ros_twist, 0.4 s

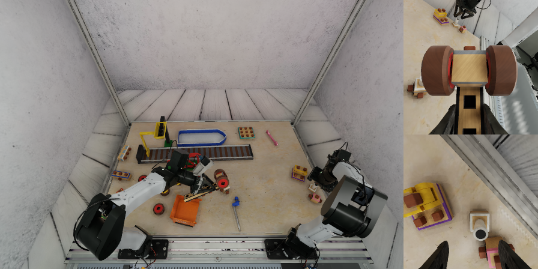R 266 -496 70, 23 -14 -96, -67 -74 -5, 56. L 198 16 182, -14 -92 -37, -83 -9 55, 31. Camera -125 54 880, 66 1 -75, 0 -100 -1

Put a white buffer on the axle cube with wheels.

right_twist: {linear: {x: -0.001, y: 0.000, z: 0.000}, angular: {x: -0.01, y: -0.01, z: 0.01}}
right_gripper: {position: 0.057}
left_twist: {linear: {x: 0.000, y: 0.000, z: 0.000}, angular: {x: 0.00, y: 0.00, z: 0.00}}
left_gripper: {position: 0.000}
